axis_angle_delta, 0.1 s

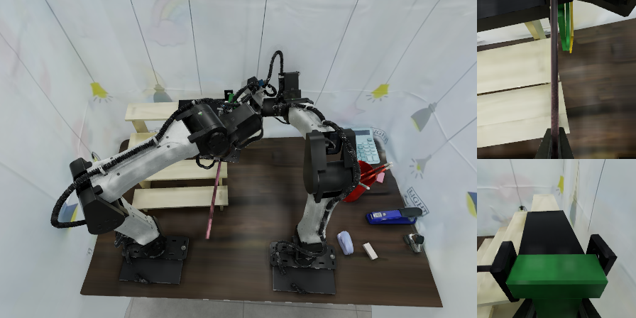R 389 3 233, 4 98 -19, 100 -4 2, 34. L 224 28 247, 47 4 -88, -6 -100 -7, 6. Camera -166 -42 855, 51 3 -86, 6 -100 0

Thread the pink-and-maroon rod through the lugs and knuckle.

right position: -1.8 0.7 0.4; rotation: 0.46 0.18 0.87 4.4; gripper: 0.0
left position: 3.2 -0.6 1.2; rotation: -0.31 -0.89 0.34 4.8; gripper: 0.0
